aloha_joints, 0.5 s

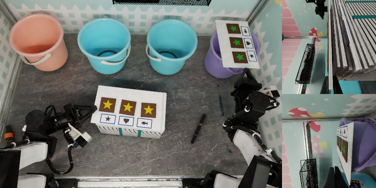R joints -19 79 30 47 -3 92, 398 -431 224, 96 -28 -2, -2 1 -100, 0. L joints -3 84 12 71 64 90, 266 140 159, 40 -92 0, 1 0 -100, 3. Camera 3 -1 873, 42 -4 -91, -1 -100 5
[-0.052, 1.458, 0.212, 1.248, 1.122, 1.573, 0.03, -0.336, 1.380, 0.531, 0.820, -0.044, 1.597, 0.00]

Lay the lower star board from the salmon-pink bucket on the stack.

[-0.026, 1.463, 0.209, 1.254, 1.144, 1.572, 0.21, -0.331, 1.480, 0.518, 0.946, -0.039, 1.601, 0.47]
